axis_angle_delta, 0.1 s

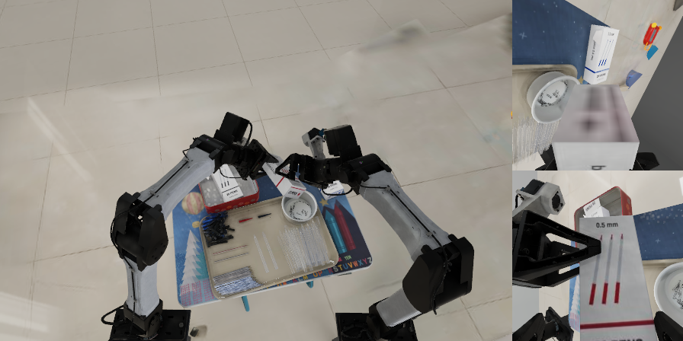R 354 -73 238, 32 69 -66, 19 -72 -66, 95. L 402 -17 207, 20 -72 -66, 44 -54 72, 41. Camera -124 13 966, 56 1 -83, 2 -100 0

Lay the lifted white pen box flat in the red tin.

right position: 1.0 0.5 -1.7; rotation: -0.73 0.24 -0.64 1.6
left position: -0.1 0.0 0.4; rotation: -0.38 -0.89 -0.24 0.7; gripper: 0.0
